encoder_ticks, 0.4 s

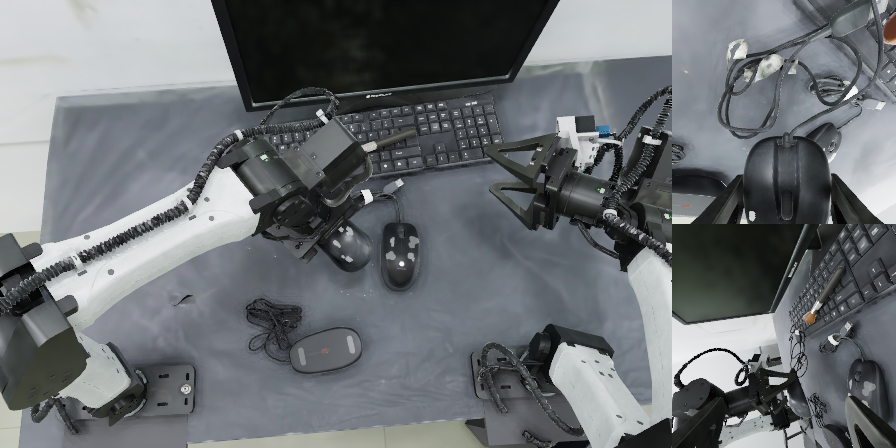R joints -17 57 36 -32 -64 41, 253 -230 186, 52 77 -36, -21 -29 -93, 83. L joints -54 99 78 -54 5 -96, 209 -1 108, 8 -26 -96, 65 -72 25, 58. Camera -16 -2 821, 31 -1 -95, -5 -100 0
1850,2700,2462,1689,1324,2518,83,1438,3176,2938,1431,2107,959,58

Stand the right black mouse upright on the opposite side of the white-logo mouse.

1849,2700,2462,1689,1324,2518,84,1401,3303,2967,1365,2052,870,48
